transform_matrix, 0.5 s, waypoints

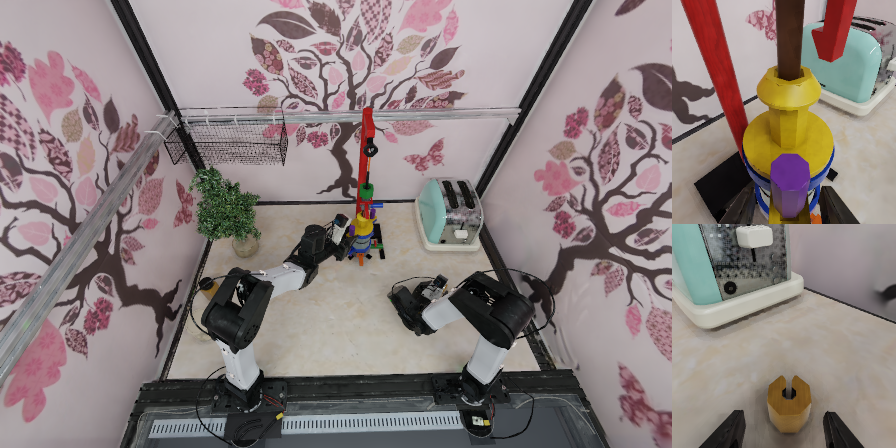R 288 -284 47, 69 -68 -27, -70 -71 -1, 50. L 429 8 179, 67 -69 -26, -72 -69 -4, 40. Camera -127 63 894, 65 -1 -76, -3 -100 -1
right matrix: 0.181 -0.705 0.686 0.288 -0.197 -0.709 -0.677 -0.284 0.964 -0.012 -0.267 0.047; gripper: 0.050
left matrix: 0.149 -0.724 0.674 0.429 -0.219 -0.688 -0.692 0.008 0.964 -0.045 -0.261 0.179; gripper: 0.040

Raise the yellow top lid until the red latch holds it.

right matrix: 0.181 -0.705 0.686 0.288 -0.197 -0.709 -0.677 -0.284 0.964 -0.012 -0.267 0.048; gripper: 0.051
left matrix: 0.150 -0.723 0.674 0.430 -0.216 -0.689 -0.691 0.008 0.965 -0.042 -0.260 0.179; gripper: 0.000
